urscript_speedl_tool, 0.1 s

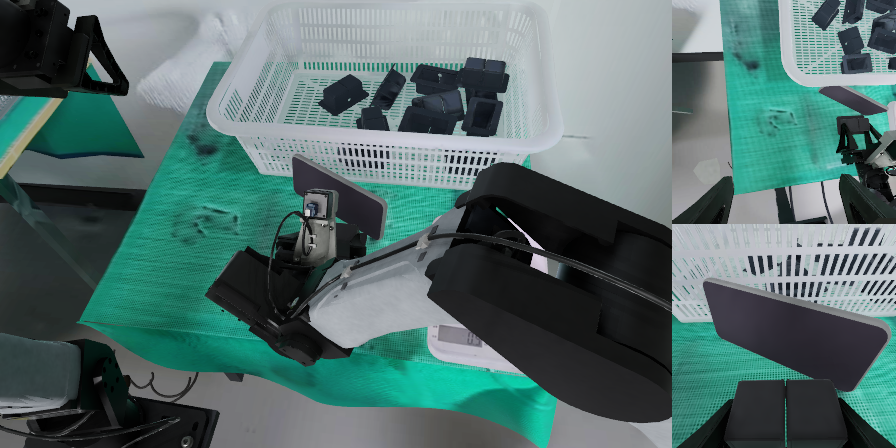R -53 528 374, 19 36 91, 98 1 -21, 66. L -281 277 405, 23 88 41, 96 -14 -24, 78. Camera 565, -7 79 60, 100 9 0

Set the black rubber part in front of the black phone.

speedl(in_tool([0.014, 0.021, 0.034, -0.04, 0.00, -0.01]), a=5) # right
rq_move(107) # right
speedl(in_tool([0.000, 0.000, 0.000, 0.00, 0.00, 0.00]), a=5) # left
rq_move(41) # left
